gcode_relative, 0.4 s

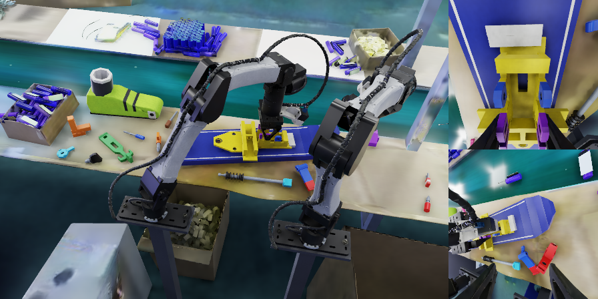R 281 -268 189, 41 43 -81, -2 -88 -47, 64. L 310 -57 78, -3 6 -100, -98 -22 1, 49. Camera -579 -89 970, 66 12 -74, 19 -98 0

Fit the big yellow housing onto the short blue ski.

T1 G91 G1 X0.0 Y0.0 Z0.0 A0.0 B0.0 C0.0 S63.6
T2 G91 G1 X-0.4 Y0.6 Z-5.1 A-1.6 B-0.1 C-0.3 S6.0
